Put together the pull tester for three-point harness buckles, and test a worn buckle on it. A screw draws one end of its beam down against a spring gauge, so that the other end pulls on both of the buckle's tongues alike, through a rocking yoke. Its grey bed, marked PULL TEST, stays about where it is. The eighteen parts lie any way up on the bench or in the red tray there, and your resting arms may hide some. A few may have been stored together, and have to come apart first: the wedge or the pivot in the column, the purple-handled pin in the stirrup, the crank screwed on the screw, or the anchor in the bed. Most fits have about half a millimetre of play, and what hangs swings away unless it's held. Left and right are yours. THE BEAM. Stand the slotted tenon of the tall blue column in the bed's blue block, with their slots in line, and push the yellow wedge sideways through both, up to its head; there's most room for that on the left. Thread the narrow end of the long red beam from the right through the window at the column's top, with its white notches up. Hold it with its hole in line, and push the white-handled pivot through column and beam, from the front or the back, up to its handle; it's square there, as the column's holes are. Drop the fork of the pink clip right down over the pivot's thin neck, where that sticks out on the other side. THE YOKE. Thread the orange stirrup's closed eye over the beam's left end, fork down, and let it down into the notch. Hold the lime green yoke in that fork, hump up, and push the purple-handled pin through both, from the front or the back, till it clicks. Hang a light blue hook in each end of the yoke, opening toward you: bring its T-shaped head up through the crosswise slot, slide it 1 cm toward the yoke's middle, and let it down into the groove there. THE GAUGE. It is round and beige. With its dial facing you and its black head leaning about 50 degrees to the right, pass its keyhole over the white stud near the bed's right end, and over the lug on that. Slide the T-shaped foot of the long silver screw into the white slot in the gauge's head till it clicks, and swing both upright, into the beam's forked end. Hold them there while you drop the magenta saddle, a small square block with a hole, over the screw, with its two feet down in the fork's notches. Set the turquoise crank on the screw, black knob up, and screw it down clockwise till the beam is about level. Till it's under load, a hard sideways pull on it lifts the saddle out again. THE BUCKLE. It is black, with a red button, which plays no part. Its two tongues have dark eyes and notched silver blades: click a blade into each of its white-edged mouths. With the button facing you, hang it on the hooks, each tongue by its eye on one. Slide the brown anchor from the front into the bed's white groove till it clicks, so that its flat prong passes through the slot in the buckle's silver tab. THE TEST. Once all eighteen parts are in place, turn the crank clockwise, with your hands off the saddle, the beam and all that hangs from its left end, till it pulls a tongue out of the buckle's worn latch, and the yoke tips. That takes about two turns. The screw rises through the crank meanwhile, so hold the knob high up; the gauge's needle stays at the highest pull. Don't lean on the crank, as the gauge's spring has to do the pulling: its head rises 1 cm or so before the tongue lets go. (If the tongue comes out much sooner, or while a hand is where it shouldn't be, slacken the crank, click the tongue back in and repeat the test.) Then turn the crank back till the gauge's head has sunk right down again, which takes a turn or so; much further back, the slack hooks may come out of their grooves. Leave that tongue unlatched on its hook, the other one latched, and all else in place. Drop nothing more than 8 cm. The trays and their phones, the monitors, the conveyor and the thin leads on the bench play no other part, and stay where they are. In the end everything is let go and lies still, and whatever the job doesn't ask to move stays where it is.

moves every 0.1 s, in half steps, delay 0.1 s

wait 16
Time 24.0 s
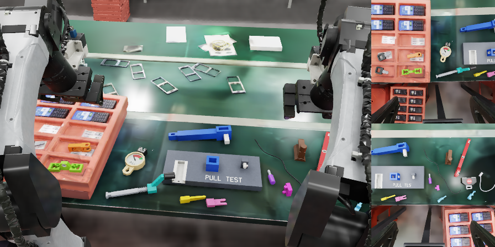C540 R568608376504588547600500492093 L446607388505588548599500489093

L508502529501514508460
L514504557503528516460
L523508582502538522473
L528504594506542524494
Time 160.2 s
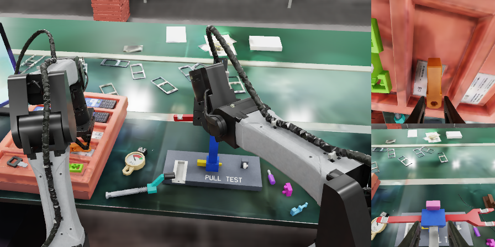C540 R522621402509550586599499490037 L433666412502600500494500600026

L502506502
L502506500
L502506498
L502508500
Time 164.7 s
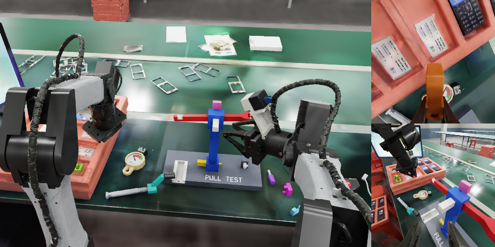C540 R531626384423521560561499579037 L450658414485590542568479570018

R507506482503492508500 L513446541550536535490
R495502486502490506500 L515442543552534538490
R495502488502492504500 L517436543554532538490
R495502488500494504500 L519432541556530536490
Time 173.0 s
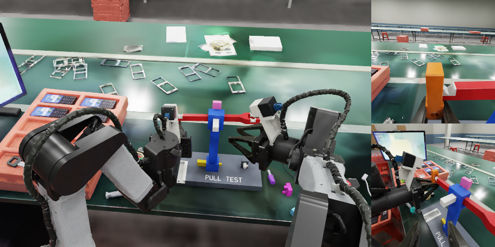C540 R531626382420517557558499582037 L498641410511502599599495489018

L506500498
hold
hold
hold
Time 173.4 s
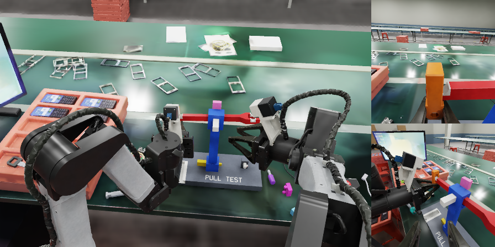C540 R531626382420517557558499582037 L499640410511502599599495489018

hold
L502502502
L504500500
L508498501
L508496499
L510496499
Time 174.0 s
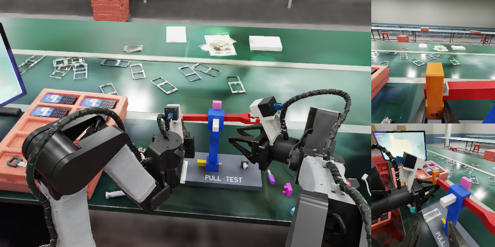C540 R531626382420517557558499582037 L500640410511502599599495490018

L510498499
L508498499
hold
L500502500500500498490
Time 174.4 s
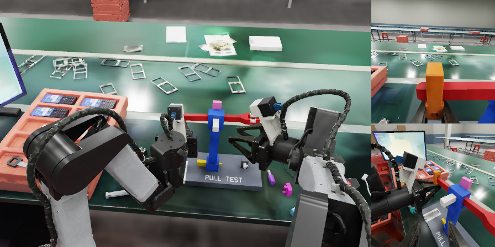C540 R531626382420517557558499582037 L501640410511502599599495490018

hold
L500508500
L500510500
L498508500
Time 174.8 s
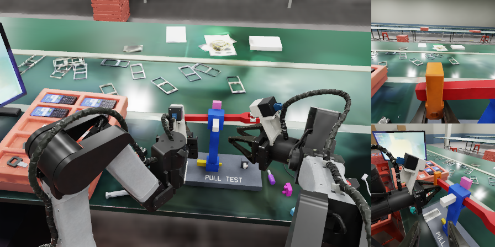C540 R531626382420517557558499582037 L501641410510502599599495490018

L496504498502500502490
L494504498501500508490
L494506498501500510490
L494510498501500510490
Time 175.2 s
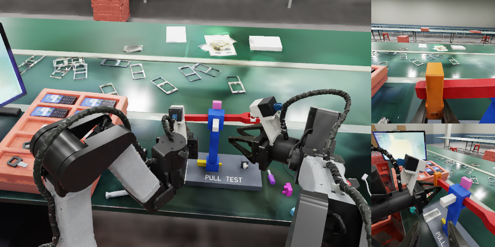C540 R531626382420517557558499582037 L501641410510502600599497490018

L496510498500500506490
L496510496
L496510496
L496510496
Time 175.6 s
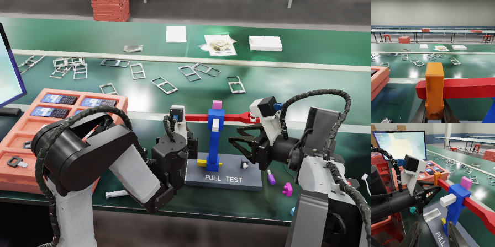C540 R531626382420517557558499582037 L501641410509501600600499491018

L496510496
L496510496
L496508496
L496508496
L498506498
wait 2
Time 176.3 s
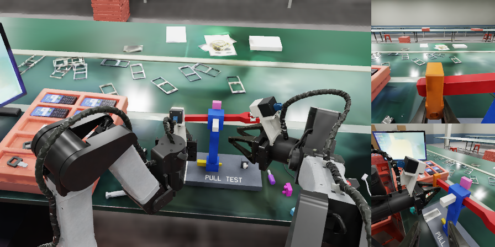C540 R531626382420517557558499582037 L500643410509502600600500491018

hold
L502500500500500500517
L502500500500500500517
L500500500500500500515
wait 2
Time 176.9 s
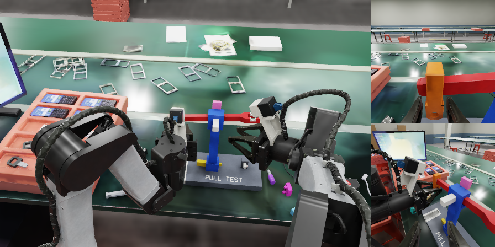C540 R531626382420517557558499582037 L500643410509502600600500491033

hold
L501500488
L500500476
L495500456
L492490439
L481492455499498510500
L474498476495498522500
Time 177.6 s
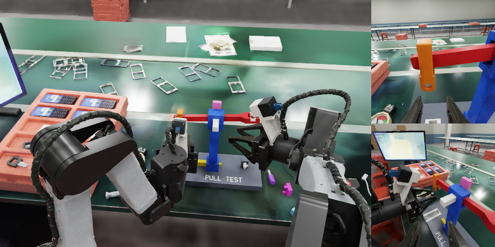C540 R531626382420517557558499582037 L502646401514506599599504486033

L469516490488500535500
L466536492481502547500
L459540491479504551500
L455536491478508553500
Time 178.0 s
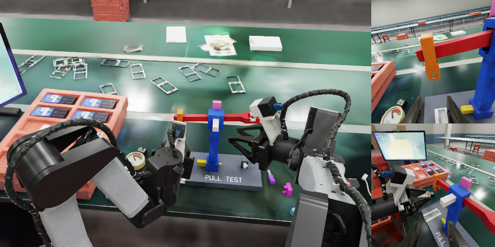C540 R531626382420517557558499582037 L497649400512514598597520485033

L453532491476510553500
L455534489476512553500
L459540487472514552500
L459548487470514554500
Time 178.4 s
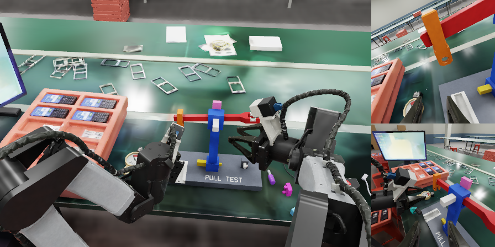C540 R531626382420517557558499582037 L490652399512526596589540478033

L459548485468516554500
L461544485469516550500
L463536485469518546500
L465528490469520544500
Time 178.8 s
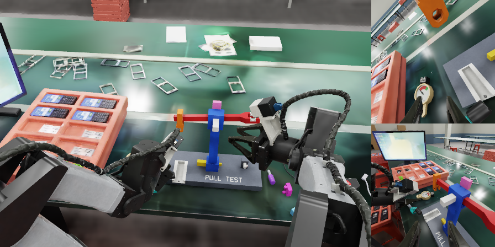C540 R531626382420517557558499582037 L482661396509547588572558462033

L467522490467522540500
L467518488467524538500
L469518482464526534500
L467518478462526531500
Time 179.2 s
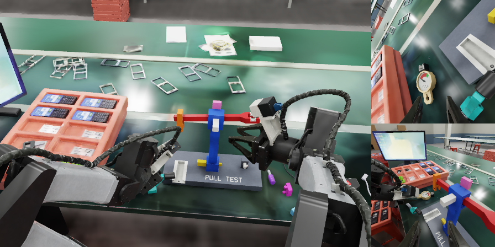C540 R531626382420517557558499582037 L477665395507561579558562447033

L470516474460528529500
L470514470460530527500
L470514466458530521500
L472512464457532519500
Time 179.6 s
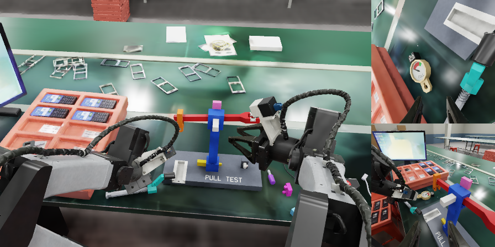C540 R531626382420517557558499582037 L471668392507578563541555427033

L475512460453532513500
L477512458451534509500
L479510456450534503500
L481508453450534499500
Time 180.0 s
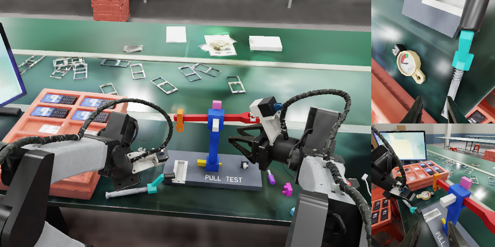C540 R531626382420517557558499582037 L466670389509589546530541414033

L487504455450532493500
L489502455451532489500
L488502463453528483500
L488500469455524479500
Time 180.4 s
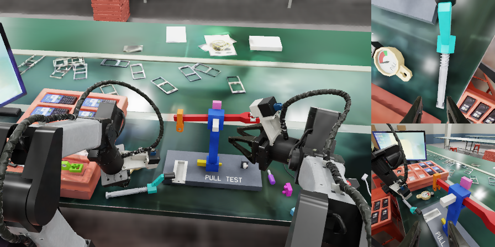C540 R531626382420517557558499582037 L463672386516596523519520404033

L492500475465516480500
L496498478475510484500
L499496482483506489500
L497496488485502491500
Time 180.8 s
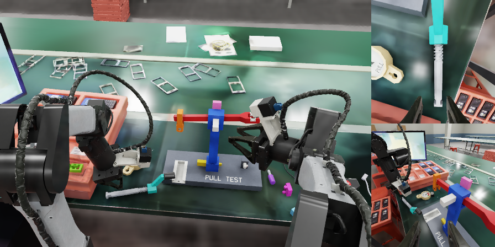C540 R531626382420517557558499582037 L460674385523597510514507401033

L494496496487498491500
L492496497487496491500
L496494494490496493500
L501490490492498493500
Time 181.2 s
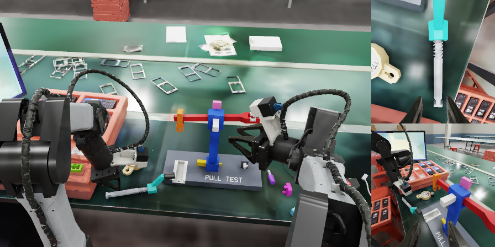C540 R531626382420517557558499582037 L459675386525597507515503401033

L505488488492500495500
L505488488492500495500
L505488488492498495500
L505488490494498496500
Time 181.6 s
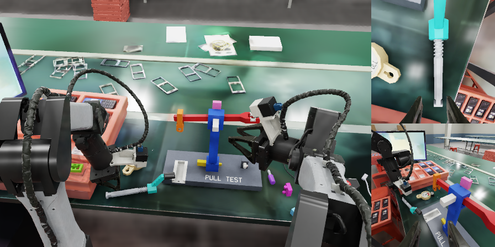C540 R531626382420517557558499582037 L459675385526597506515502401033

L503490492494498496500
L502494494
L500496496
hold
